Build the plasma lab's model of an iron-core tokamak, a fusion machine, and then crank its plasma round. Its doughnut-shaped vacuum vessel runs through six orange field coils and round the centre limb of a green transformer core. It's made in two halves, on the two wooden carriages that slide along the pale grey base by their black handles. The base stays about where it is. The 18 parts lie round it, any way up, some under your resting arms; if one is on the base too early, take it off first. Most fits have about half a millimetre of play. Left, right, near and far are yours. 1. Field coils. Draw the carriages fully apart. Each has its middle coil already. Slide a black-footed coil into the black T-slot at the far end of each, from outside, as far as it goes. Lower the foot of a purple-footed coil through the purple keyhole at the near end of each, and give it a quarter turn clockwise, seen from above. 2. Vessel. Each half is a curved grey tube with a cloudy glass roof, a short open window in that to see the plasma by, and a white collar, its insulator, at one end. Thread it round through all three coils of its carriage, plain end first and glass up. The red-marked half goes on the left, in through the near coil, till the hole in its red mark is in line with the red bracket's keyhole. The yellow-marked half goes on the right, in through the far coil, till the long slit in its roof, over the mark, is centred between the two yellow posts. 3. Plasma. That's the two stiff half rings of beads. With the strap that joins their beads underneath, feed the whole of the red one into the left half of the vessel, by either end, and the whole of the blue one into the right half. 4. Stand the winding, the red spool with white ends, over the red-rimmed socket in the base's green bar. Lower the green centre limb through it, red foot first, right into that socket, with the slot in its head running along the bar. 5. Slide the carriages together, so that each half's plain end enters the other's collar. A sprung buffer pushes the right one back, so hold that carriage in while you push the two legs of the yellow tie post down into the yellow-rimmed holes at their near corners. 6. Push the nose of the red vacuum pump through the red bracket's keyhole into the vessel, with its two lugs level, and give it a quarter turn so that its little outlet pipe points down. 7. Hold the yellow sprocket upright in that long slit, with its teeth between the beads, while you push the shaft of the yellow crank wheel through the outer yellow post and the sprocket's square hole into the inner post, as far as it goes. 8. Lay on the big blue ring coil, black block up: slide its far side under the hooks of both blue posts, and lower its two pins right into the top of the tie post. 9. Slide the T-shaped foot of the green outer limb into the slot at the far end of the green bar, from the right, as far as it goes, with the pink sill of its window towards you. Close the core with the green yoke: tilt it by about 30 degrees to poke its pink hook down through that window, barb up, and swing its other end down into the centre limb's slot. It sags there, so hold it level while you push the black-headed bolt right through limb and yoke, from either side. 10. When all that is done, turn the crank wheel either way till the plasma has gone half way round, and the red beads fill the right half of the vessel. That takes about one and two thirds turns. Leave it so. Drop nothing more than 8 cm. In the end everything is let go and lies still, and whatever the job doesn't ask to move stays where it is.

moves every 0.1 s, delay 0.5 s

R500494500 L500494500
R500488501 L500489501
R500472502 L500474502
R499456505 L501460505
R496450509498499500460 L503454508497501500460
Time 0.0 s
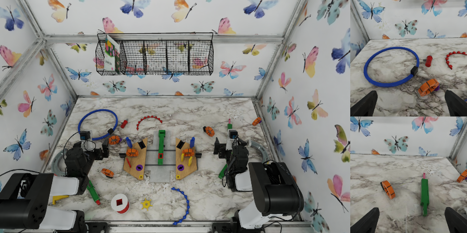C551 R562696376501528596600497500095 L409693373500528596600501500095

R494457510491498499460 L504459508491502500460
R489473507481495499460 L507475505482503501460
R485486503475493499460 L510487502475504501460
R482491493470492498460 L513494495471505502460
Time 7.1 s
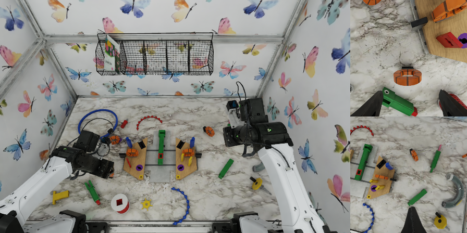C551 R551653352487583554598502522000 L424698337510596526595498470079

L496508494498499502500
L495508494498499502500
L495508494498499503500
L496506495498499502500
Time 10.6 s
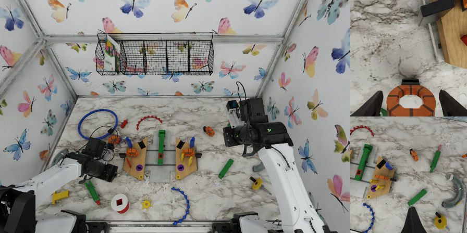C551 R551653352487583554598502522000 L424713339507596526596500472061

hold
hold
hold
hold
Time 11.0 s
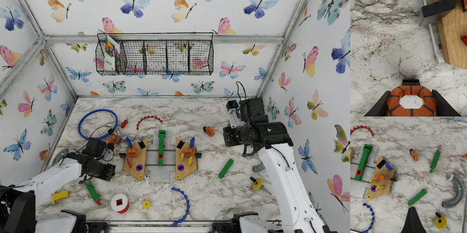C551 R551653352487583554598502522000 L424713339507596526596500473058

R496503504500498500500 L500499500
R491506508500496500500 L500497500
R481512515500491500500 L500492500
R473518521500488500500 L500488500
R476517518500489501500 L500486500
R472521517500487501500 L502478504501501500490
R469523516500486501500 L503471507
R465524516500485501500 L504468509502503500490
R463527515499484501500 L505462510501504500490
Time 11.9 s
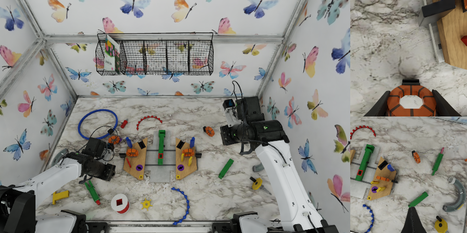C551 R547655356484583553596501528000 L424712339507597525596500473058

R463528513500484502500 L506458511500506500490
R463527511500484502500 L507457511499507500490
R462528509500484502500 L509458510498509501490
R461528508500484502500 L509461507496510501490
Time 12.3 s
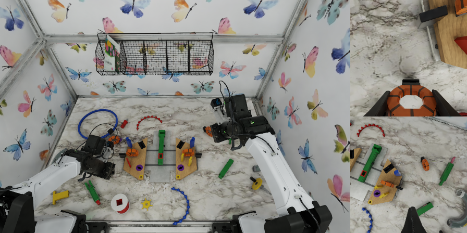C551 R538660362478583551592500540000 L424707341507596525596500473058

R462528506500484502500 L510461506496511501490
R462530502500484502500 L512464510496513501490
R461531500500484502500 L515467513496515501490
R462530498500485502500 L516472515496516500490
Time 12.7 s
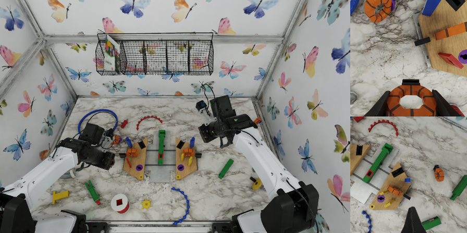C551 R529667365471583547585500552000 L426695346508596528595501470058

R462531497500484502500 L519478519497518500490
R463531495500484502500 L522483523497519500490
R464531493500485502500 L524486525498520500490
R465531490500485502500 L526490527498521499490
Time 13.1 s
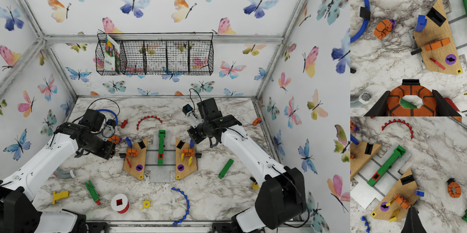C551 R517675368464583543577500564000 L429683352508596527593503462058

R467530489500486502500 L526491528499521499490
R472527489499487502500 L525492526499520498490
R478523490499489502500 L525501525499520498490
R484519490499491502500 L525509523499520498490
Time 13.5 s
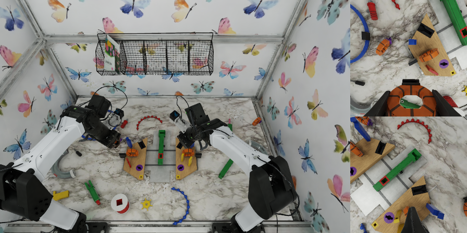C551 R506683368457582538566500575000 L434677361511597524586503449058

R489516490498493501500 L522511519499518499490
R493514491498495501500 L521519517499516498490
R496512492497497500500 L520524517501514498490
R499511493497498500500 L519527517502513497490
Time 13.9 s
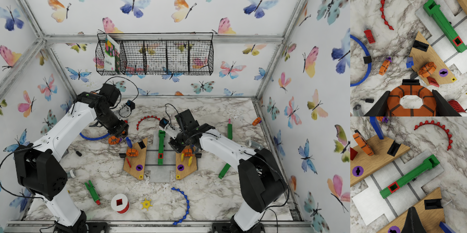C551 R495691366452581533555499584000 L443676374515597521574503433058

R500511492496498500500 L519529517502512497490
R501511493496498500500 L516530513501511497490
R501512492496498500500 L514527511501510497490
R501510493496498500500 L512519507501508497490
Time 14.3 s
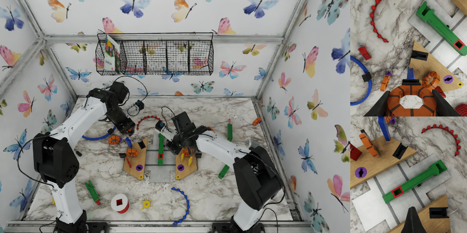C551 R492692366449580532551498586000 L448683379517597516564502423058

R501507495 L510515506501506496490
R500502498 L509513504501505496490
L508513503500505497490
L507513502500504497490
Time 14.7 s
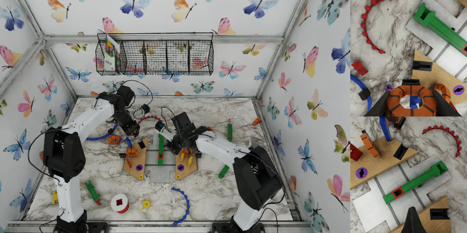C551 R492693365449580531550499586000 L451693384518597515557502418058

R502501500 L507512501500503498490
R502501500 L506512499499503498490
L506509500499503498490
L505509500499503498490
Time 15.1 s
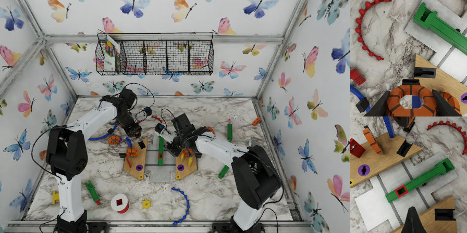C551 R492695364448581528549501587000 L453696385519597516555503417058

L504510499499503498490
L504509498499503498490
L504506499499502498490
L504503500499502498490
